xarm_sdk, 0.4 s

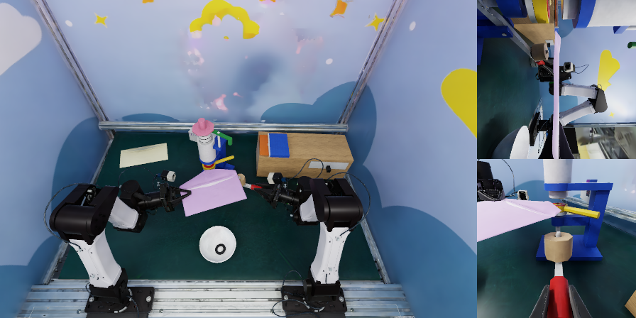R 367 -145 98, 39 91 -9, 92 -40 -1, 20. L 310 115 146, 23 -97 -1, -1 -1 100, 2. Camera -131 -47 880, 63 -2 -77, -1 -100 2
right.set_servo_cartesian([366.8, -145.2, 98.3, -176.3, -84.7, 63.1])
right.set_gripper_position(179)
left.set_servo_cartesian([309.9, 115.4, 145.6, 90.4, -1.0, 13.4])
left.set_gripper_position(14)

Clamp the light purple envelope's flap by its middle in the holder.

right.set_servo_cartesian([365.7, -144.2, 96.3, -171.0, -84.6, 58.1])
right.set_gripper_position(83)
left.set_servo_cartesian([315.4, 115.4, 144.6, 90.6, -0.6, 13.3])
left.set_gripper_position(0)
